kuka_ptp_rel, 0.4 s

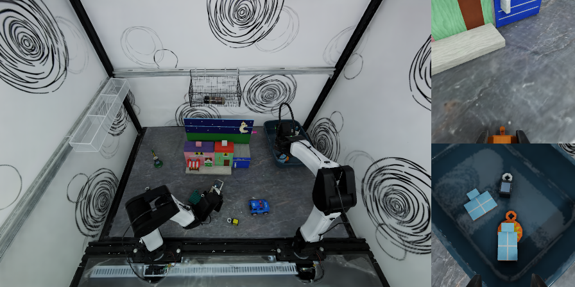R joints 7 102 79 -36 27 38, 445 -323 157, 51 -40 -76, -62 -78 0, 40. L joints -57 98 21 43 -25 -13, 252 39 40, 75 -42 -51, -50 -87 -3, 21. Camera -128 55 890, 64 0 -77, -1 -100 0

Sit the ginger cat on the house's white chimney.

R: GRIP(40.0)
L: PTP_REL {A1 1.52, A2 -13.54, A3 9.47, A4 -27.25, A5 -1.44, A6 -1.26}
L: GRIP(0.0)
